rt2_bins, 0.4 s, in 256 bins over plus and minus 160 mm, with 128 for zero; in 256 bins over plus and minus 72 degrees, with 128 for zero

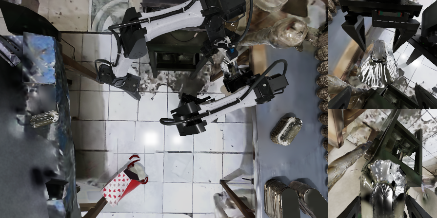R 171 -282 168, 55 22 -81, -71 62 -32, 67. L 211 -200 218, -27 -62 -74, -74 62 -26, 91. Camera -122 -42 860, 7 0 -100, 34 -94 3

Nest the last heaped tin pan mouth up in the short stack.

0 128 128 129 127 128 127 183 128 128 128 128 128 128 1
